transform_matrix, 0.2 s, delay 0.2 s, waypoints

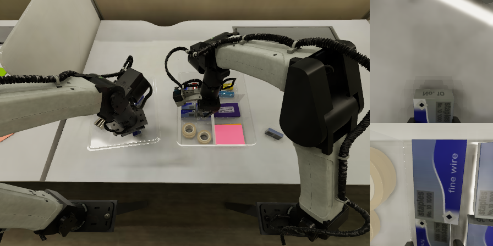R 328 -60 30, -23 10 -97, 97 3 -23, 33. L 267 181 30, 10 5 -99, 41 -91 -1, 28. Camera 51 1 548, 42 1 -91, 1 -100 -1
right matrix: -0.004 0.973 -0.233 0.328 0.995 0.027 0.099 -0.060 0.102 -0.231 -0.968 0.030; gripper: 0.033
left matrix: 0.906 0.410 0.102 0.267 0.407 -0.912 0.052 0.181 0.114 -0.006 -0.993 0.030; gripper: 0.028

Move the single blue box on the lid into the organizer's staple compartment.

right matrix: 0.169 0.970 -0.176 0.338 0.978 -0.142 0.156 -0.070 0.127 -0.198 -0.972 0.110; gripper: 0.058
left matrix: 0.973 0.207 0.100 0.277 0.202 -0.978 0.057 0.161 0.110 -0.035 -0.993 0.080; gripper: 0.014
